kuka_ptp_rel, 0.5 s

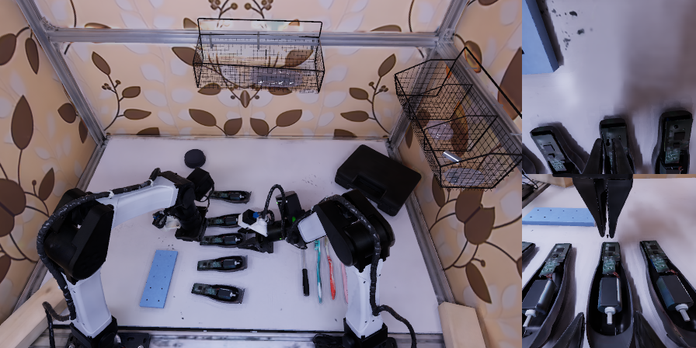R joints 25 115 47 21 -54 -41, 292 -10 29, 0 91 -42, 100 0 -1, 41. L joints -31 108 73 -54 6 -113, 288 115 40, -2 -10 -99, 99 -14 -1, 5. Camera -146 -72 862, 64 1 -77, 1 -100 0

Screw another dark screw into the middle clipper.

R: GRIP(35.7)
L: PTP_REL {A1 -0.04, A2 0.34, A3 -0.62, A4 0.98, A5 -0.03, A6 -0.06}
L: GRIP(0.5)
